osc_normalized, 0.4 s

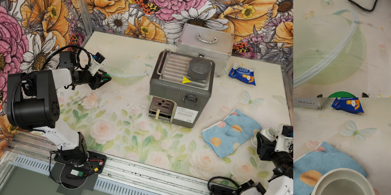R 229 -366 107, 90 17 -40, 18 -98 -2, 51. L 355 320 93, 64 -54 -55, -63 -78 2, 40. Camera -130 11 771, 52 12 -84, 25 -97 1

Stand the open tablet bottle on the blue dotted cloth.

[-0.044, -0.195, -0.091, -0.005, 0.013, -0.008, 0.09, 0.166, 0.198, -0.170, -0.069, -0.022, -0.004, 0.32]
